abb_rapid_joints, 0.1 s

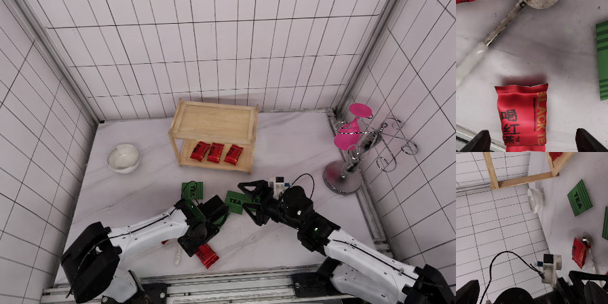R joints 40 54 26 11 -14 95, 234 -57 206, 56 78 -29, -30 -14 -94, 91. L joints -56 90 56 -55 -1 -94, 149 90 58, 1 -1 -100, 61 -79 2, 73. Camera -99 10 948, 56 -3 -83, -7 -100 -1
T_ROB_R: MoveAbsJ [40.1,54.4,26.4,11.1,-13.9,95.5], vmax, fine, tool0;
T_ROB_R: g_MoveTo 91.3;
T_ROB_L: MoveAbsJ [-55.7,89.6,55.6,-54.7,-0.6,-93.7], vmax, fine, tool0;
T_ROB_L: g_MoveTo 73.0;

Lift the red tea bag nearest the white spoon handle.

T_ROB_R: g_MoveTo 91.8;
T_ROB_L: MoveAbsJ [-56.3,88.7,53.8,-55.1,-0.3,-95.9], vmax, fine, tool0;
T_ROB_L: g_MoveTo 73.5;
